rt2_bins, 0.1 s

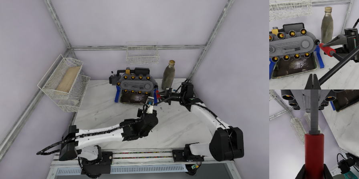R 334 -117 269, 34 91 -26, -45 -9 -89, 24. L 228 -37 319, 93 -29 -21, -30 -95 -4, 0. Camera -118 58 881, 64 -1 -77, -2 -100 0

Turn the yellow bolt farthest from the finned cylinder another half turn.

0 128 128 128 128 128 128 255 136 125 123 129 128 127 255
